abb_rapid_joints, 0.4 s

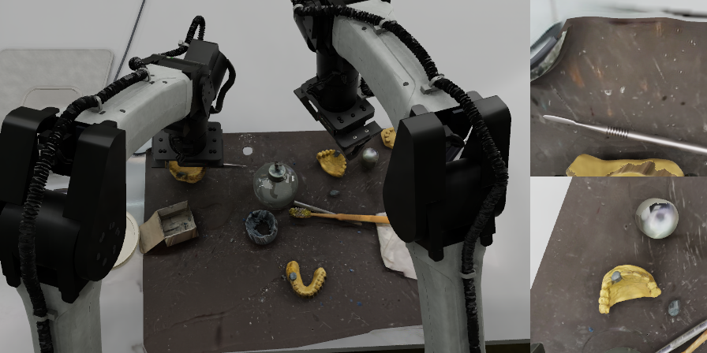R joints 16 133 125 -84 6 78, 428 -113 92, -1 -11 -99, -88 -48 6, 91. L joints -16 120 89 -52 -11 -19, 414 132 32, 16 14 -98, 7 -99 -14, 64. Camera -16 7 702, 51 -1 -86, -1 -100 0
T_ROB_R: MoveAbsJ [16.3,133.0,124.5,-83.9,5.7,77.7], vmax, fine, tool0;
T_ROB_R: g_MoveTo 90.7;
T_ROB_L: MoveAbsJ [-16.4,120.3,89.4,-52.5,-10.5,-18.9], vmax, fine, tool0;
T_ROB_L: g_MoveTo 64.1;

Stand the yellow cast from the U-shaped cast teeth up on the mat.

T_ROB_R: g_MoveTo 91.6;
T_ROB_L: MoveAbsJ [-16.4,121.0,87.9,-50.5,-10.3,-19.1], vmax, fine, tool0;
T_ROB_L: g_MoveTo 58.9;
